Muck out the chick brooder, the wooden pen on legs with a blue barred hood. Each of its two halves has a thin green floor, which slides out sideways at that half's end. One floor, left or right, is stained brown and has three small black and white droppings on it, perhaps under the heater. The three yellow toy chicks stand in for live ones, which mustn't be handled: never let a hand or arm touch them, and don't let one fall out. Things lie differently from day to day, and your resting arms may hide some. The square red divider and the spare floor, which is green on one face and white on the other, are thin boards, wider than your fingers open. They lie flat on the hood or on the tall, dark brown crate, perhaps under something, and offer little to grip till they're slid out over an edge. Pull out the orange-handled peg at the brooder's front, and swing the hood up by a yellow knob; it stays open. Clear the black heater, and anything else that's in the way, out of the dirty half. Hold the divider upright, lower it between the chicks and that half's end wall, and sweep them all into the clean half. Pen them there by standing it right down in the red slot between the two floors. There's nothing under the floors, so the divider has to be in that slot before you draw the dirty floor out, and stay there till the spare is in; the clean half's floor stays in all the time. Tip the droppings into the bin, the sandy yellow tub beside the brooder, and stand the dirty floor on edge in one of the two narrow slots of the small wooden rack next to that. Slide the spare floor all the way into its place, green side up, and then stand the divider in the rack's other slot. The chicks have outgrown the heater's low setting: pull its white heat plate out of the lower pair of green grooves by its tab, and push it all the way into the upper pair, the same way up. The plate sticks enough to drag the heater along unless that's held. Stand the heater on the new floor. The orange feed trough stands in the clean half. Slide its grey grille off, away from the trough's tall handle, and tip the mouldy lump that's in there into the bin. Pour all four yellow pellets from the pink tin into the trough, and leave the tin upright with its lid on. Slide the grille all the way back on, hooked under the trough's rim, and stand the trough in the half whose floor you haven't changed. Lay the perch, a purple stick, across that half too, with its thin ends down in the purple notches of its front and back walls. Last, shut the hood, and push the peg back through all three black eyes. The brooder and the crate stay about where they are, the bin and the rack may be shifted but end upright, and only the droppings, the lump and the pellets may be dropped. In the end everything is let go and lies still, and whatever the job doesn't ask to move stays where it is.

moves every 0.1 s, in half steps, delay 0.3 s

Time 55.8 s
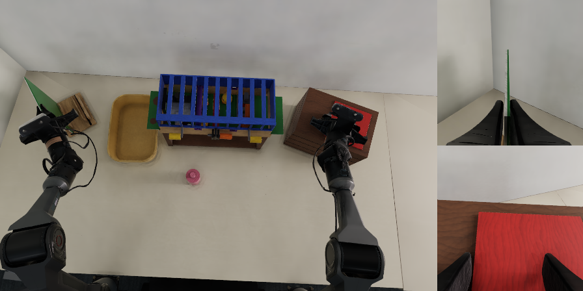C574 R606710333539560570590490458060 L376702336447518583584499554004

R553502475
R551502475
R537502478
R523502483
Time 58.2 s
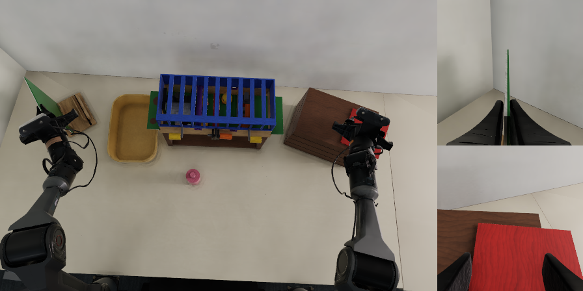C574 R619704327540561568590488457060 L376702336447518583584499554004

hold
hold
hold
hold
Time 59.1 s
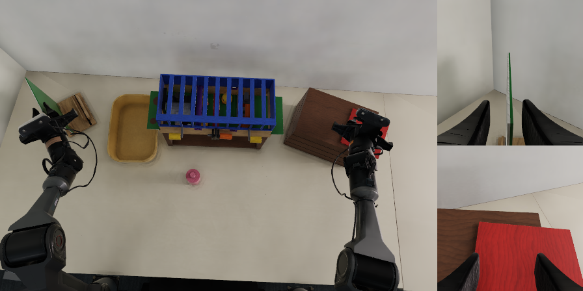C574 R618703325540561568590488457039 L376701336447517583584499554025

R506504428493488490500 L498490498
R505506416493486488500
R503506440496490492500
R507514454495482486500 L504486472488506495514
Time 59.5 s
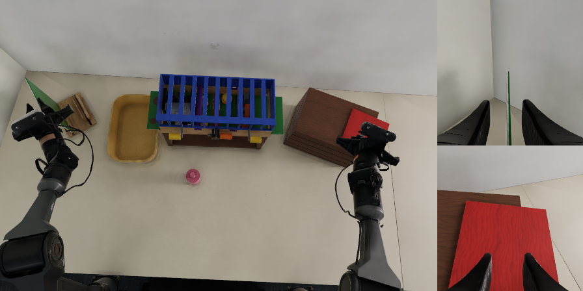C574 R619701313542562567589485458026 L376694336447516583584499554025

R512522457493474478500 L509476445477514489514
R510522465493474480500 L507480444477512489507
R509522473495474480500 L515488437477516489500
R509520481495472478500 L524496431475520489500
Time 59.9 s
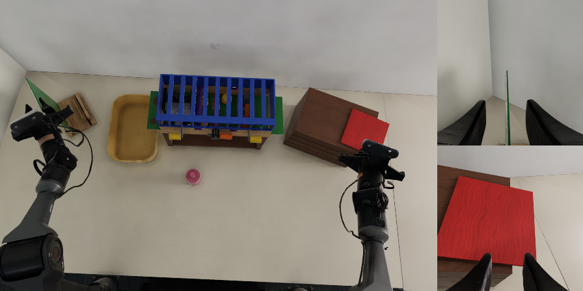C574 R621701303541561568591479464026 L377693335449520584585500552035

R509520485497472478500 L530500430475520489500
R507522488497472476500 L536498428478522493500
R507522490499474476500 L542498426478524495500
R510522491501476476500 L546500423478524493500
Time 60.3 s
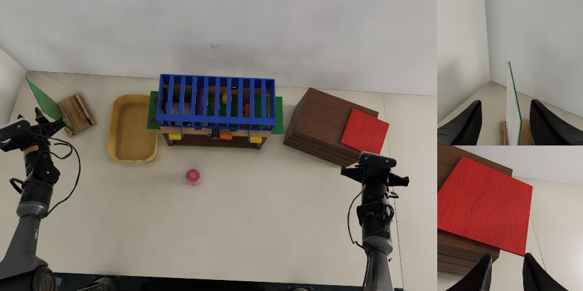C574 R623704298538559572592466480026 L380687323459533585590499543039

R514520493501478474500 L550502423480524493500
R516520493501478476500 L552506421480526493500
R514524493499478476500 L554508421482526495500
R514526491501478478500 L558508425484526493500
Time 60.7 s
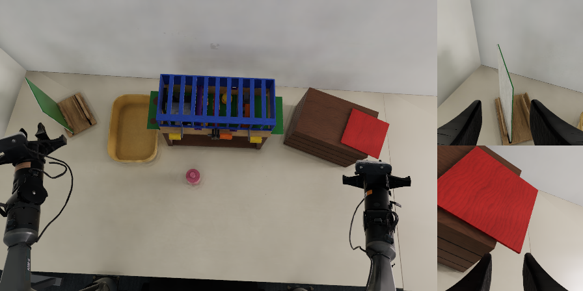C574 R625705297535554576588453493026 L386684311471543586595501532039

R512526491501476476500 L560510427486526493500
R512524491501476474500 L560510427486526495500
R511522489501478474500 L564512426486526495500
R511520487500480472500 L566512428488526495500
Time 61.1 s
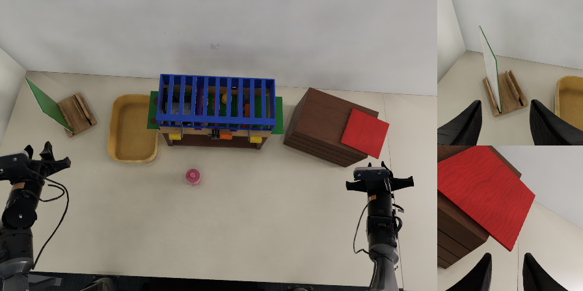C574 R628707295533549581581441503026 L394683298484550585598501518039

R511520485503482474500 L566514430488526495500
R511518483502482472500 L568514432490528497500
R513514483504484472500 L572514432492528496500
R513512481504486472500 L575512434492528496500
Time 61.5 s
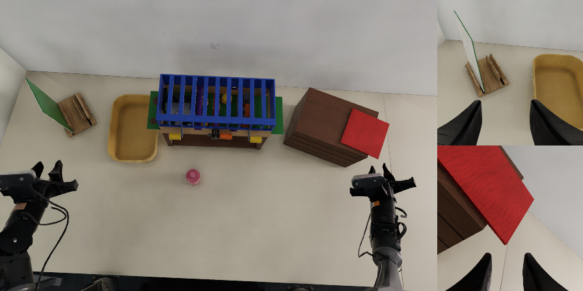C574 R630707294531544584571430510026 L402683288494554584600501506039

R513510483504488472500 L577512438494530496500
R513510483506488472500 L577510440496532496500
R515508485506490472500 L577510440498532496500
R521504487508490468500 L556508461500524496500
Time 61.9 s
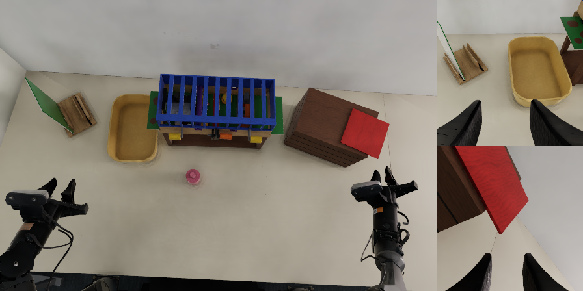C574 R633707292531537588557419514026 L413684277506557582600501492039

R526500491510490461500 L535506480500514496500
R530498502512490457500 L518506493500506496500
R533498514514490455500 L510506497
R534500542514488463500 L510506497498502494500
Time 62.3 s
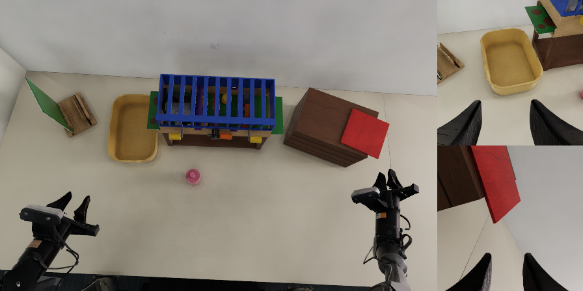C574 R636707291531528591539409514026 L422684269517557580597502478039

R534500564514488469500 L508506498498502494500
R528502573513488477500 L508504498
R515506551509492487500 L506502500
R504508544508492494500
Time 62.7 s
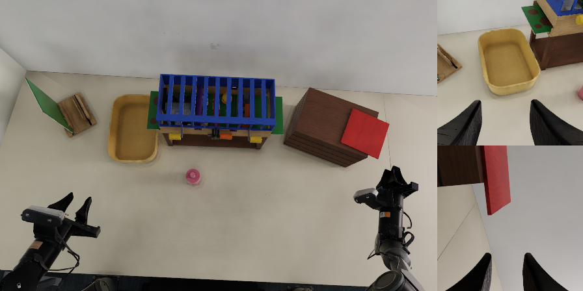C574 R642706296529514595514402510026 L423684268518557580597502477039

R500512540508492496500
R502512540508492496500
R502512536508494496500
R500510530506496498500
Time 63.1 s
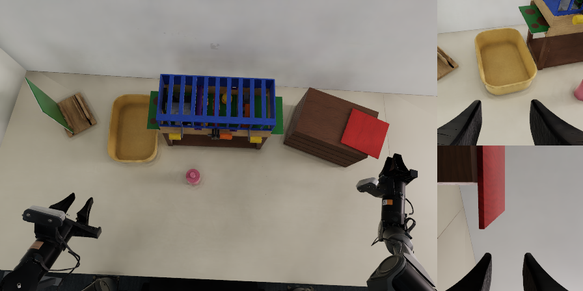C574 R643707304525510596507401508026 L423684268519557580597500476039

R499508524506496500500
R501508518506496500500
R501508516
R501508516504496500500
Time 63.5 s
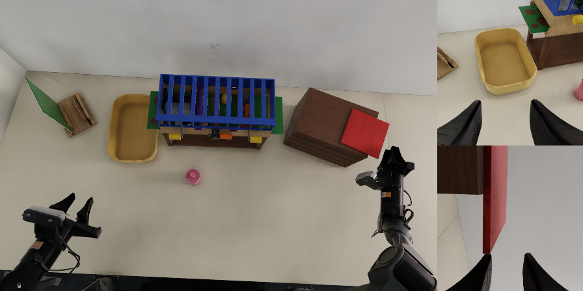C574 R643709311521507597503400506026 L424684268519557580597500476039

R499508518
R499508514
R496510506
R498510502
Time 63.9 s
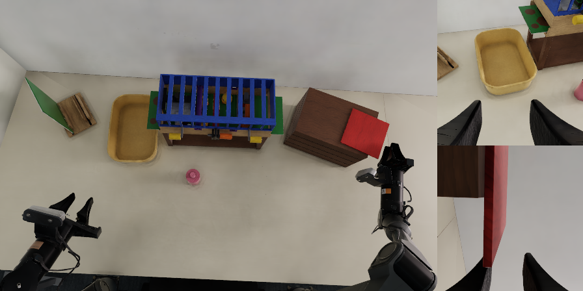C574 R644709313521505598502400505026 L424684268519557580597500476039

R500510500
R500510500
R500510500
R500506500
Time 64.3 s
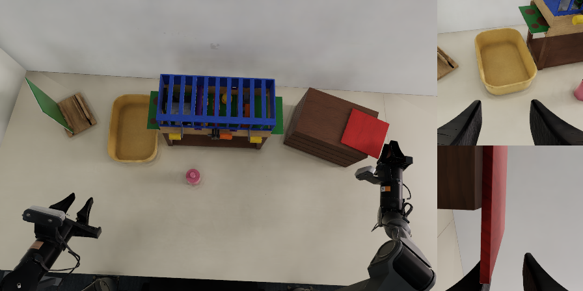C574 R643709314519505598501400505026 L424684268519557580597500476039

hold
hold
hold
hold
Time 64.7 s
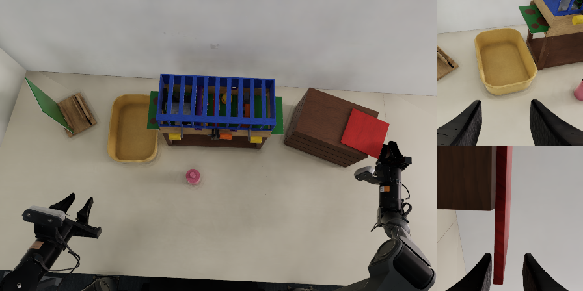C574 R643710314519505598502400505026 L424684268519557580597500476039

hold
hold
R490504509502504500500
R483504519502506500500
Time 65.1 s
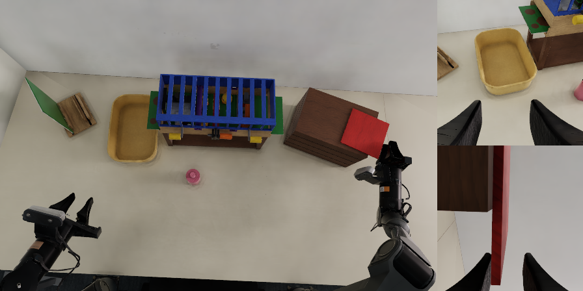C574 R643710315519505598502400504026 L424684268519557580597500476039

R479506521502508500500
R481510517
R485512513
R488512509
R489510511
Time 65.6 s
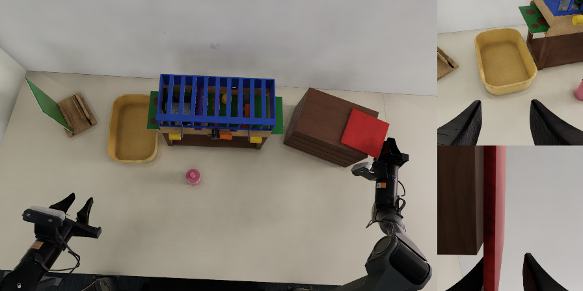C574 R641709318522502598502400502026 L424684268519557580597500476039

R489510513
R489510513
R491508513
R496506508
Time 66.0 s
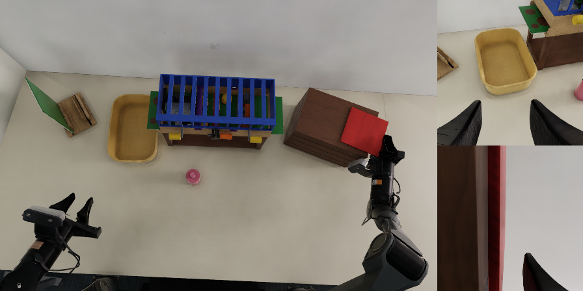C574 R640710319523502597503400501026 L424684268519557580597500476039

R498508506
R498508504
R498508502
R498508502
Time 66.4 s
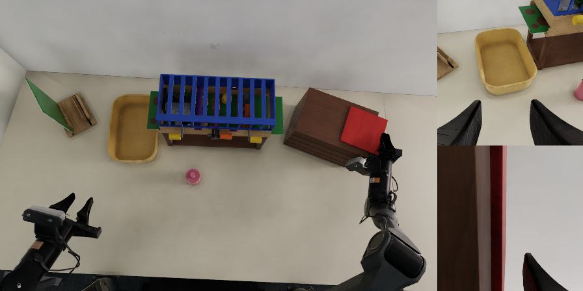C574 R639710321523502597503400501026 L424684268519557580597500476039

R498508502
R496508502
R496506502
R496502502
R496502502
R496500502
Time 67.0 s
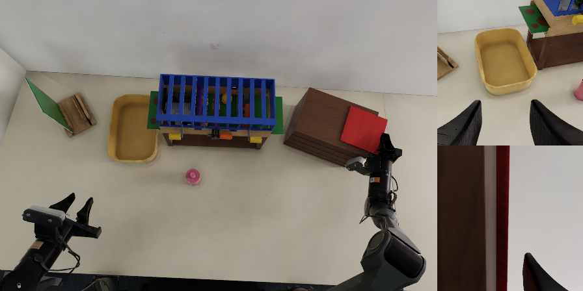C574 R639710321524503597503400502026 L424684268519557580597500476039

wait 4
R498500500500498500474
R498500500500498500474
R498500500500500500488
hold
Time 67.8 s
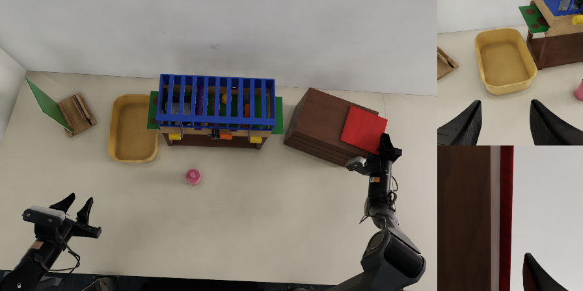C574 R639711321524503597503400503019 L424684268519557580597500476039

hold
hold
R498470500 L488518495492494506486
R496440500 L475534491483488511486
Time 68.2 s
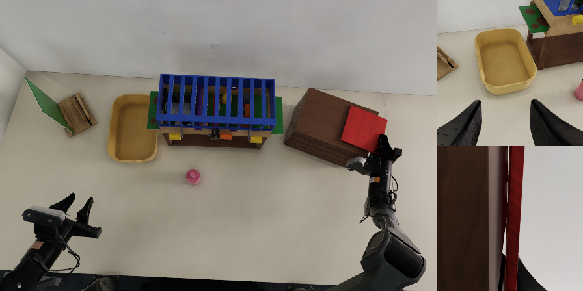C574 R639711321524503597503400503004 L424684268519557580597500476039

R496426498 L470540492479484515493
R498436498 L460534504483480525500
R506456498 L455524516490480535500
R512474495 L478494539508492538500
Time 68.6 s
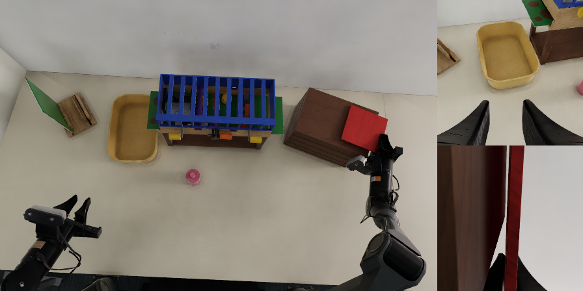C574 R638708321524506597503400505004 L422687267516562577598502478026

R514478493 L503468556524504537500
R496464472498508498497 L527456555530514528500
R481448453490514495497 L539454548531518518500
R469444438484518493497 L544456542529520512500
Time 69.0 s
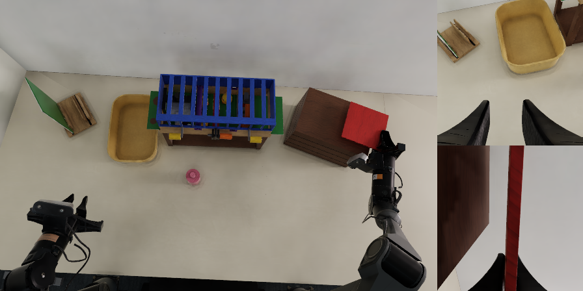C574 R637704322522506597502400506004 L418691270501567574597517484026

R479462451488516495497 L534468528521514509500
R477476447486514497497 L539470524518514507500
R471484438482514499497 L547466521520518505500
R460484428480514499497 L557462523522522505500
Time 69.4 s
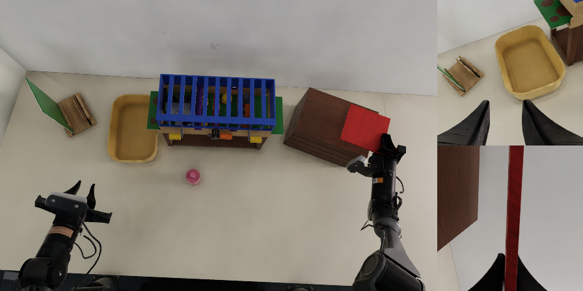C574 R632696316527511596499401511004 L425685277502556583593529477026

R473488443486512499497 L543466518520518503500
R463492454486506499497 L549466513520518503500
R450498457482502501497 L555462511522520505500
R437498453478500501497 L567460510522524503500
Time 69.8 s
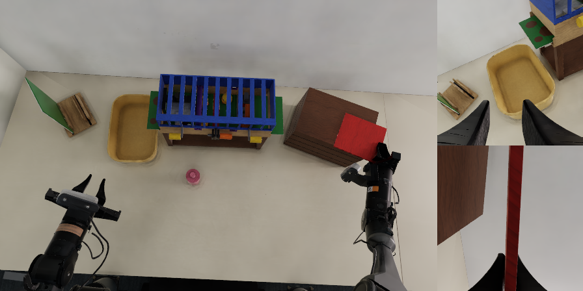C574 R624693307532521592497403523004 L433681280511549587589533470026

R454500464484500503497 L549468509518518501500
R450502473484498503497 L550468505518520499500
R441500477484494503497 L560462501520522499500
R425500480482490503497 L572458498524526499500
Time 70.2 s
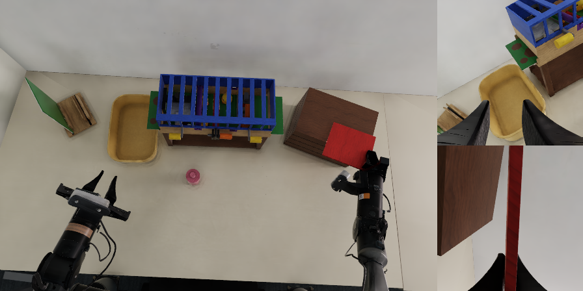C574 R614692301531530590496406533004 L442677282520542589585538464026

R445502483486492503497 L556464499520520499500
R445502481486492503497 L556464495520520497500
R439500479484490503497 L562464491520522497500
R427496478482486503497 L571460486522526497500
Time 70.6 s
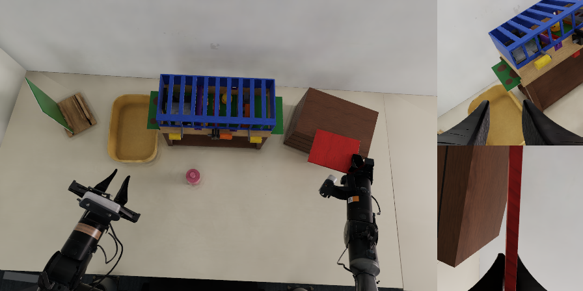C574 R604691299526537589494409540004 L450673282529535589581540458026

R447496483486490503497 L555466489518520497500
R449490481488490503497 L555466485518520495500
R443488475488488501497 L561462479518522495500
R430486470484486501497 L571458474522526493500
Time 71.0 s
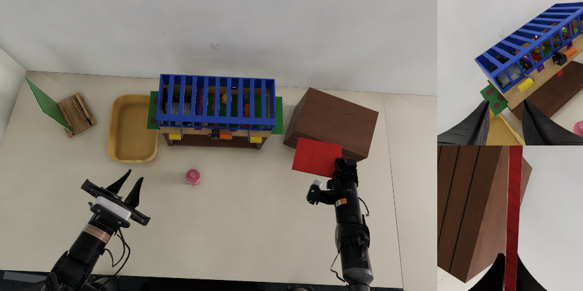C574 R590692296517548586490414550004 L460669280541526587576543451026

R449488477488490503497 L555464479518520495500
R451490479486490501497 L557460473520520493500
R443490477482486501497 L564458464522524493500
R435490476480484501497 L570452460522526491500
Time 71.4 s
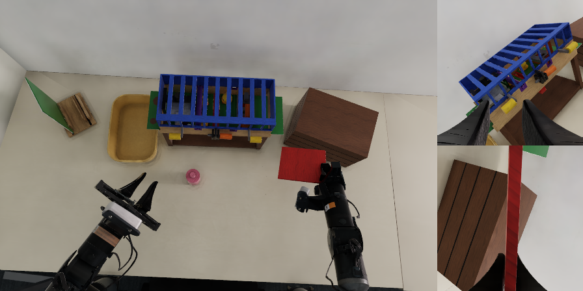C574 R581691292511554583486418555004 L468666278551521583571544446026

R433492484476484501497 L572452456521526489500
R438496493476484501497 L571454452521528489500
R440498499474484501497 L569452450521528487500
R440508507472484502497 L574464460517526489500
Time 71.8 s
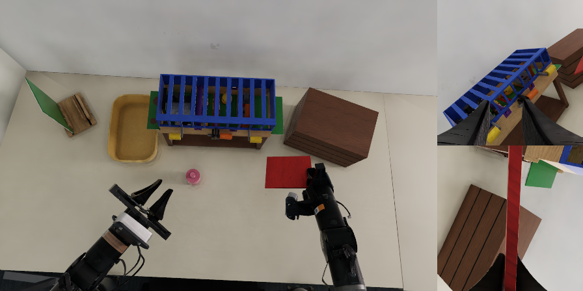C574 R570691289504563578480424562004 L479662273563512577564547440026

R441514513470484502497 L582476469516526491500
R441516517472484502497 L589486475514526493500
R459514512480490501497 L563486481512518495500
R458514508480490503497 L556500495508514498500
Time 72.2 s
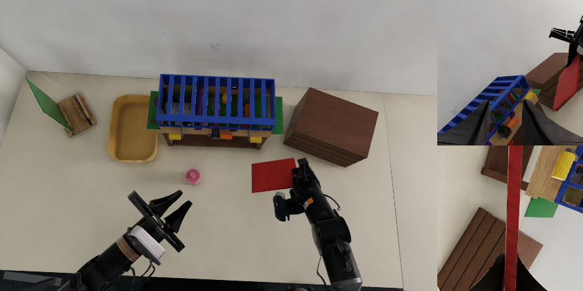C574 R560689289497573568473433570004 L491658267574504567557549434026

R453516511478486503497 L555516509504510502500
R443516511476484503497 L563530519502510504500
R454514508480486501497 L551520511502508502500
R476510503488494503497 L549524511502508502500
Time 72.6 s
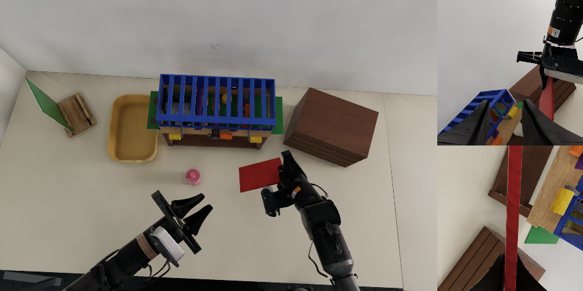C574 R550691292491581558467443575004 L503661266580504560550551430026

R492508502494498502497 L549530513500508502500
R500506502 L553538517500508502500
R502504504 L543528512500506502500
R502504504 L536522508502506500500
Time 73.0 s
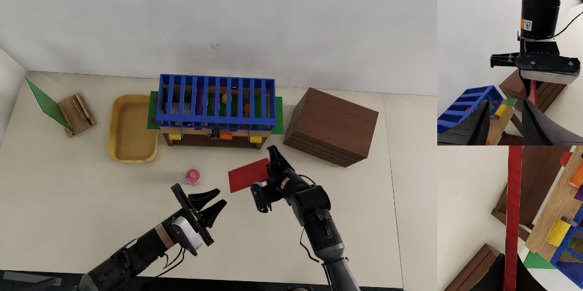C574 R544693292487585551462449577004 L510669269581509558546552428026

R502504504 L532516506502506500500
R504504502 L530512504502506498500
R504502502 L526508503502506498500
R504500502 L522504499502506498500
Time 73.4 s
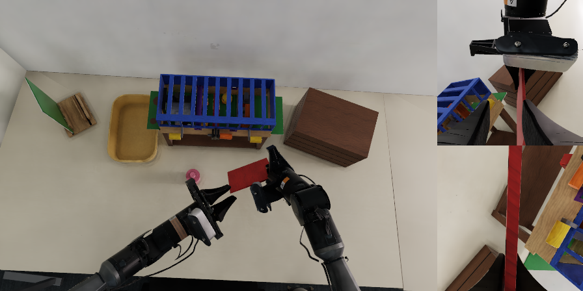C574 R544693293487585550462449577004 L517678273582514556542551425026

L520500497504506496500
L518496497504506496500
L518494497504506496500
L516492497504506496500
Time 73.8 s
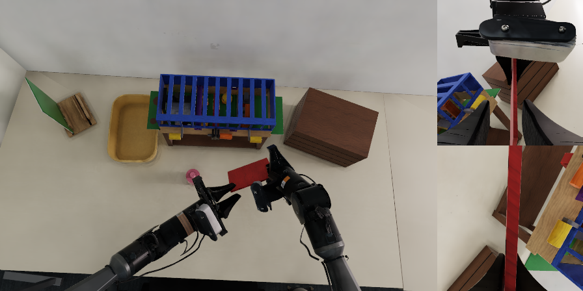C574 R544693293487586550462449577004 L519682274582517555540551424026

L516494499504506496500
L514490497504504496500
L510486497504504496500
L506482498504502496500
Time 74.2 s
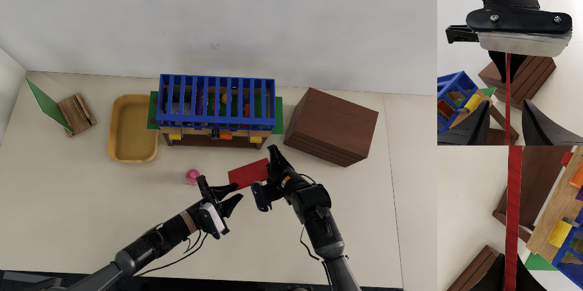C574 R544693293487586550463449578004 L521685274583518553539551423026

L506482496504502494500
L506482496504502496500
L506482496504502496500
L504484496504502496500
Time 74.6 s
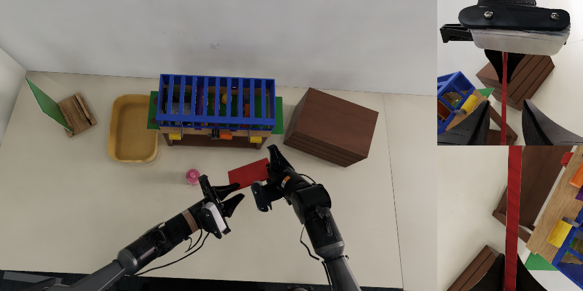C574 R544693293487586550463449578004 L522685275583518553538551423026

L502488496
L502492496
L502494498
hold
hold
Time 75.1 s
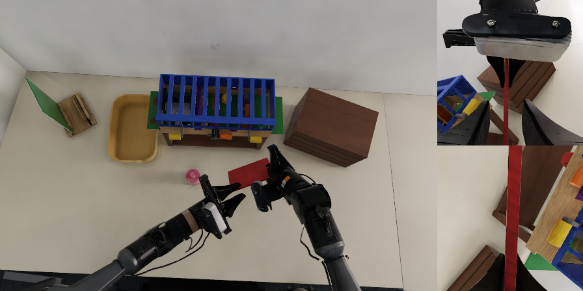C574 R544693293487586550463449578004 L522684274583516553539551423026

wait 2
L494500498
L488502497498502498500
L488502497
L490508499
L492522508
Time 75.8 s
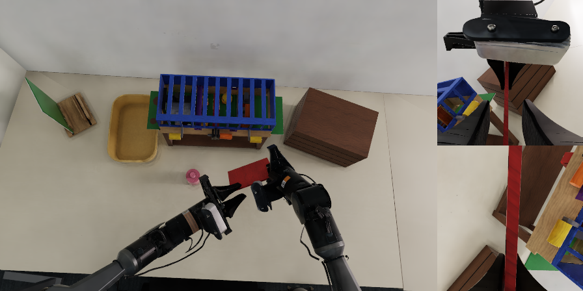C574 R544693293487586550463449578004 L523683274584515552539551423026

L493530516
L493536518
L495538514
L495536512496498504500
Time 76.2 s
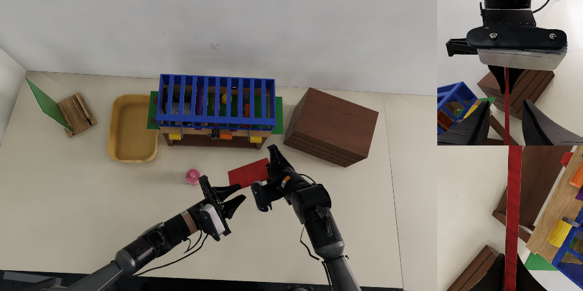C574 R544693293487586550463449578004 L522682274585513551538551423026

L495534512
L495536514
L493538514
L493538514
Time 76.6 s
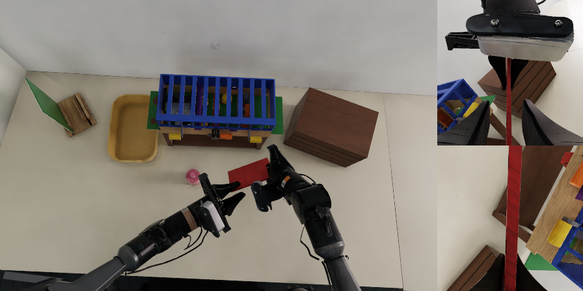C574 R544693293487586550463449578004 L522684276585513551538551423026

L495532510
L494528506
L494524504
L494522504
